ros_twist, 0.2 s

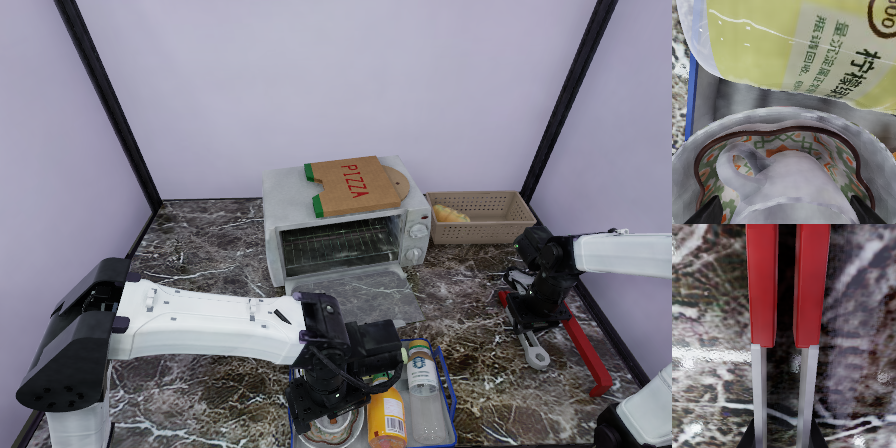R 256 -371 14, 4 0 -100, 4 -100 1, 25. L 79 38 61, 1 0 -100, 36 -93 1, 73. Camera -159 22 684, 75 0 -66, -2 -100 -2

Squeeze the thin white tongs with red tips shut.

right_twist: {linear: {x: 0.000, y: 0.000, z: 0.000}, angular: {x: 0.00, y: 0.00, z: 0.00}}
right_gripper: {position: 0.000}
left_twist: {linear: {x: -0.010, y: 0.035, z: 0.078}, angular: {x: 0.14, y: 0.03, z: 0.00}}
left_gripper: {position: 0.073}
